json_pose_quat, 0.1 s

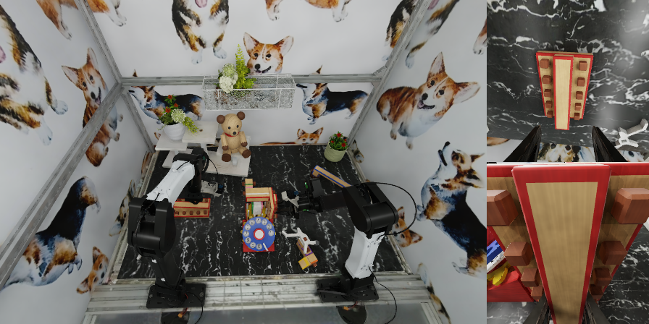R 306 -84 65, 0 96 -27, 100 0 1, 31. L 336 259 130, 7 12 -99, -100 -1 -8, 50. Camera -130 71 884, 65 -2 -76, -3 -100 0
{"right": {"position": [0.306, -0.084, 0.065], "rotation": [0.426, -0.561, -0.566, -0.429], "gripper": 0.031}, "left": {"position": [0.336, 0.259, 0.130], "rotation": [0.067, -0.712, 0.699, 0.014], "gripper": 0.050}}

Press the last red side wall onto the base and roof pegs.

{"right": {"gripper": 0.000}, "left": {"position": [0.343, 0.290, 0.106], "rotation": [0.090, -0.702, 0.702, 0.083], "gripper": 0.049}}
